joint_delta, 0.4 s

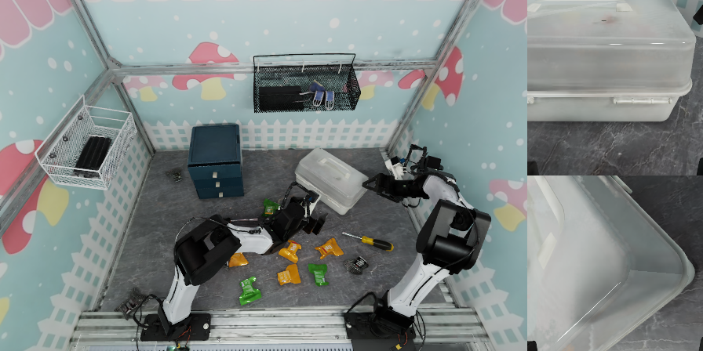R joints -25 109 83 -48 -47 -12, 420 -363 133, 48 58 -66, 8 -78 -62, 91. L joints -55 117 65 34 -9 -3, 350 -139 109, 67 -67 -32, -71 -71 0, 92. Camera -119 45 883, 63 0 -78, -1 -100 0

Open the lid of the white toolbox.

R492486518538472450501 L500500498500500499501
